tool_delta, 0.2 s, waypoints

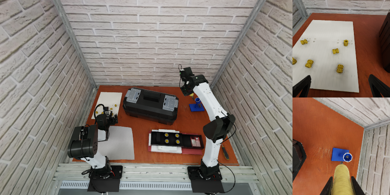R 310 630 578, 35 79 50, 84 -50 19, 27. L -279 832 496, -3 46 89, 100 -2 5, 93. Camera 895, 1 78 63, 100 -1 0

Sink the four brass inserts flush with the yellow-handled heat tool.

R503513504495501502473 L500500500
